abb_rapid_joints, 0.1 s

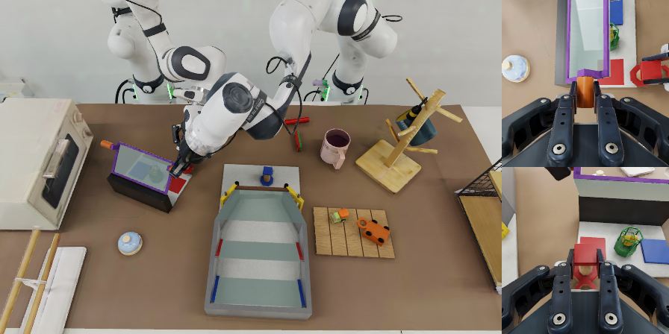R joints 75 -8 -37 -150 -91 130 132, 455 -202 83, 75 -30 -59, -35 -94 3, 29. L joints -56 41 13 -68 -40 123 91, 554 -205 150, -6 -52 -85, -91 38 -17, 20. Camera 1060 -9 886, -58 1 -82, 1 100 1
T_ROB_R: MoveAbsJ [75.5,-8.4,-37.4,-149.9,-91.3,129.6,132.2], vmax, fine, tool0;
T_ROB_R: g_MoveTo 29.0;
T_ROB_L: MoveAbsJ [-55.8,40.9,13.1,-68.3,-40.3,122.9,91.4], vmax, fine, tool0;
T_ROB_L: g_MoveTo 20.4;

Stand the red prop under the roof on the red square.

T_ROB_R: MoveAbsJ [72.8,-9.0,-40.6,-150.5,-97.7,132.9,135.0], vmax, fine, tool0;
T_ROB_R: g_MoveTo 0.0;
T_ROB_L: g_MoveTo 0.0;
